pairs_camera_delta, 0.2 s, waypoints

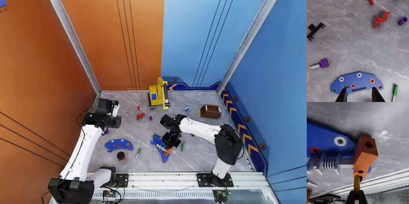R 90 295 795, -23 83 51, 80 46 -38, 7. L -221 119 754, 6 19 98, 99 12 -9, 34. Camera 874, 0 -65 -76

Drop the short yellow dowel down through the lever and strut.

R: position x=+2 y=+1 z=-1 rotation rx=-0.5 ry=+0.4 rz=-0.1 grip=-7 | L: position x=+0 y=+6 z=+1 rotation rx=-1.6 ry=-0.1 rz=-0.5 grip=+1
